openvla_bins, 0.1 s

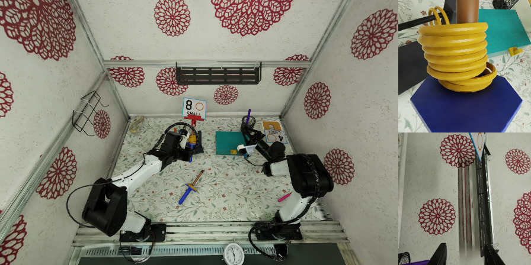R 243 -6 861, -61 -69 37, 5 -50 -86, 38. L -45 102 852, 52 4 86, 85 6 -52, 19. Camera 885, 0 -64 -77

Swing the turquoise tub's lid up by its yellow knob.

127 130 129 123 126 134 102 120 125 130 132 122 124 0
